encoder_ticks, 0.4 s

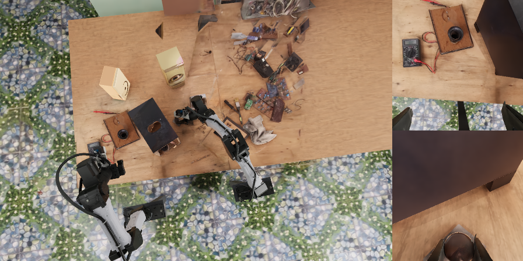R joints 23 148 109 -13 -52 -41, 485 40 22, 4 88 -47, 99 -8 -6, 29. L joints 13 77 99 -84 7 11, 273 353 318, 48 -1 -88, 0 -100 1, 92. Camera 157 -2 1307, 19 -4 -98, -20 -98 0
2306,3733,3288,1905,1451,1584,29,2194,2919,3170,1087,2127,2177,92

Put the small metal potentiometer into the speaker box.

2302,3709,3291,1895,1435,1570,16,2194,2919,3170,1087,2127,2177,92
